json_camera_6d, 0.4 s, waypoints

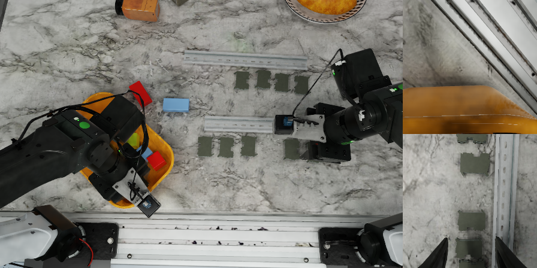R 209 19 671, -33 26 90, 5 -95 30, 54. L -142 108 702, 22 46 86, -70 69 -19, 47. Camera 712, -5 -30 -95
{"right": {"position": [0.209, 0.019, 0.671], "rotation": [-0.941, -0.144, -0.306, 0.049, -0.953, 0.297], "gripper": 0.054}, "left": {"position": [-0.142, 0.108, 0.702], "rotation": [0.676, 0.562, -0.477, -0.703, 0.685, -0.189], "gripper": 0.047}}

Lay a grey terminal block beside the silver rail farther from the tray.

{"right": {"position": [0.207, -0.019, 0.658], "rotation": [-0.939, -0.145, -0.310, 0.049, -0.953, 0.299], "gripper": 0.054}, "left": {"position": [-0.134, 0.056, 0.656], "rotation": [0.728, 0.493, -0.477, -0.637, 0.743, -0.205], "gripper": 0.037}}
